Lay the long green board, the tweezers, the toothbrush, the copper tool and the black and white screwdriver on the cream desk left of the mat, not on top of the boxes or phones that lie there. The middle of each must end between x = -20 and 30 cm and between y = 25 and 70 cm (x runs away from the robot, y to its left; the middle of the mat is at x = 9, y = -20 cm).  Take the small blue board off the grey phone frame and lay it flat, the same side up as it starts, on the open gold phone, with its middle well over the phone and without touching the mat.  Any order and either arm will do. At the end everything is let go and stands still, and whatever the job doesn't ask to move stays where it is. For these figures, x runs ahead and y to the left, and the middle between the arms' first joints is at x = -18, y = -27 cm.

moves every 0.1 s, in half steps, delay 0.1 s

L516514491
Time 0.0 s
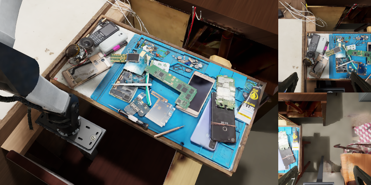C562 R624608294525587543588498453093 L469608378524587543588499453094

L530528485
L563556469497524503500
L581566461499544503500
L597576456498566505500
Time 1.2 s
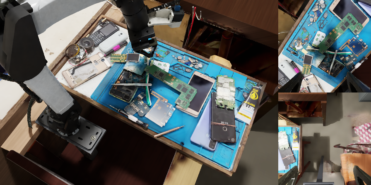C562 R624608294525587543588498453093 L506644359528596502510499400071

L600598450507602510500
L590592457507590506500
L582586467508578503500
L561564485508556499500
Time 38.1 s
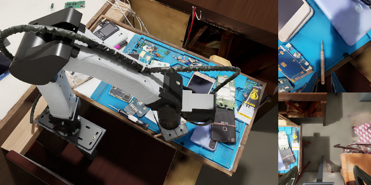C562 R624608294525587543588498453093 L520676307515599507534502406026

L507532506
L507524506
L504520505
L501518506
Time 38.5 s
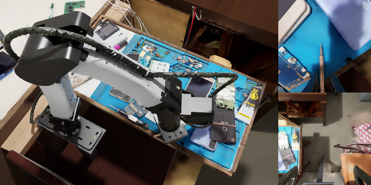C562 R624608294525587543588498453093 L521679307516598507534501406026

L498516505
L496516506
L496516506501500506500
L496514506
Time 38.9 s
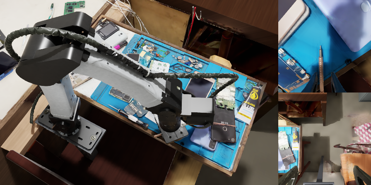C562 R624608294525587543588498453093 L521680307516599507534502406026

L497508503
hold
L501502502500500500474
L501502502500500500474
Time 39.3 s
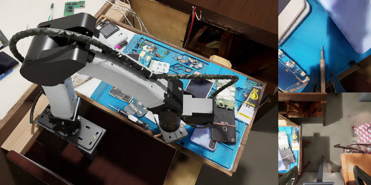C562 R624608294525587543588498453093 L521681307514599507534502406018

L498502501500500500490
L498502501500500500494
L498502501500500500494
L498502501500500500494
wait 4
L496482502
L496462502
L485422515499492503494
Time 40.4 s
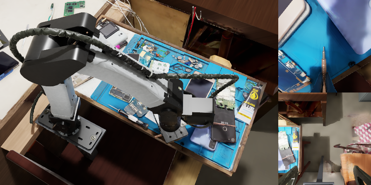C562 R624608294525587543588498453093 L521681307514599507534502406007

L480380528500486500494
L458372564498474496494
L429388594498466496494
L395434619497460503494
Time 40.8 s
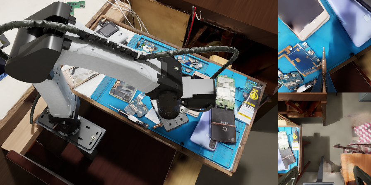C562 R624608294525587543588498453093 L519668315515598509542501409007

L378468622498460510494
L373490616496462511494
L380490611494464507494
L382486605494462501494
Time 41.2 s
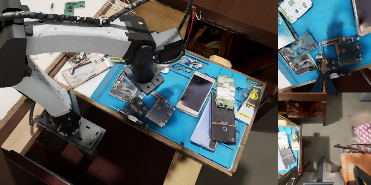C562 R624608294525587543588498453093 L500663338509599512567503425007

L384484600496462500494
L378484590497464497494
L374486582497464497494
L368486572497464497494
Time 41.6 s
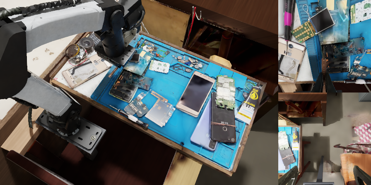C562 R624608294525587543588498453093 L479663358504599512586503449007

L368486568498466496494
L365486560498468496494
L365486560498468496494
L363480561500470496494
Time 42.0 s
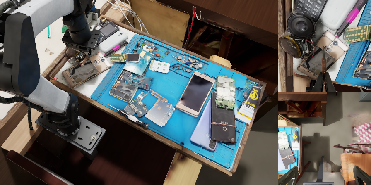C562 R624608294525587543588498453093 L453664369499600510597503475007

L361478562503470497494
L365486556503474497494
L371494554505476496494
L398520546506480498494
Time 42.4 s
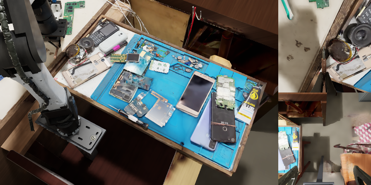C562 R624608294525587543588498453093 L428664376497600507600503498007

L419540546508484499494
L456550539508492499494
L474554535511498500494
L488542529511500500494
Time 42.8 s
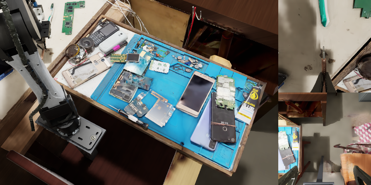C562 R624608294525587543588498453093 L415673380497600505600502509007

L497532523510500498494
L499514522510500498494
L500506520508500499494
L503498516508502499518
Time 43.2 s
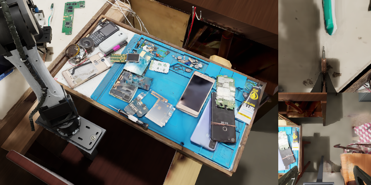C562 R624608294525587543588498453093 L414679381497600506600503509007

L506498513506502498518
L506496508503502497514
L508496508
L508496508
